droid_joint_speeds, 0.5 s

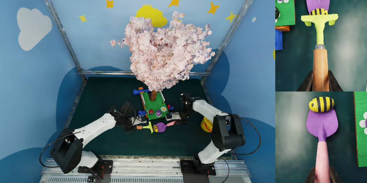R joints 12 96 62 -58 -23 -91, 264 -202 61, -8 38 -92, 99 15 -2, 22. L joints -37 80 53 -40 20 37, 210 71 98, 9 -48 -87, -98 -19 0, 22. Camera -126 62 870, 64 0 -77, 1 -100 1

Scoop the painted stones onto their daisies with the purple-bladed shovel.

[-0.10, 0.02, 0.06, -0.12, -0.13, -0.13, 1.00, 0.34, -0.26, 0.06, -0.37, 0.09, 0.21, 1.00]
